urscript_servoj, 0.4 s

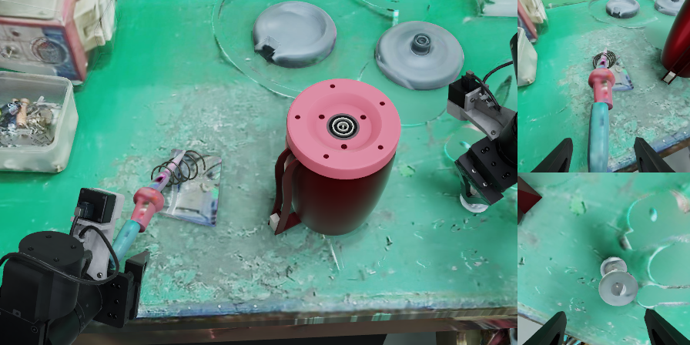R joints 1 131 122 -72 -4 -32, 478 -284 89, 13 9 -99, 55 -84 0, 76. L joints -23 74 36 4 -4 -4, 354 179 122, 78 -24 -57, -30 -95 0, 60. Camera -2 3 855, 54 2 -84, 1 -100 -1
servoj([0.0219, 2.2818, 2.1217, -1.2652, -0.0765, -0.5555]) # right
rq_move(44) # right
servoj([-0.4024, 1.2989, 0.6269, 0.0704, -0.0774, -0.0635]) # left
rq_move(90) # left

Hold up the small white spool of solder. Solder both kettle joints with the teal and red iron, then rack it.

servoj([0.0040, 2.2941, 2.0719, -1.1394, -0.1220, -0.5603]) # right
rq_move(47) # right
servoj([-0.3839, 1.4098, 0.6392, 0.2082, -0.0613, -0.0525]) # left
rq_move(95) # left
